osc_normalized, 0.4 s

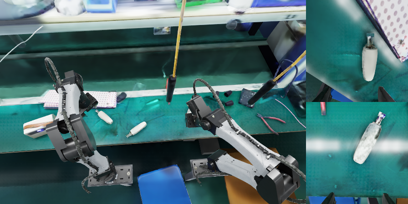R 218 -171 121, 42 0 -91, 0 -100 0, 58. L 300 343 128, 4 1 -100, 73 -68 2, 58. Camera -87 49 895, 47 -3 -88, -7 -100 0

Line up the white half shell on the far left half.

done
